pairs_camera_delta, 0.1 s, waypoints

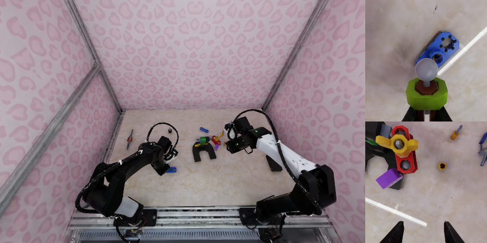R 273 141 842, -10 35 93, 91 -34 23, 47. L -115 271 848, 5 60 79, 67 57 -48, 20. Camera 872, -1 -66 -75

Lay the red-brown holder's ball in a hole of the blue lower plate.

R: rotation rx=-0.4 ry=+0.1 rz=-0.4 grip=-1 | L: position x=-12 y=+14 z=-7 rotation rx=-3.8 ry=-3.6 rz=-1.0 grip=-20
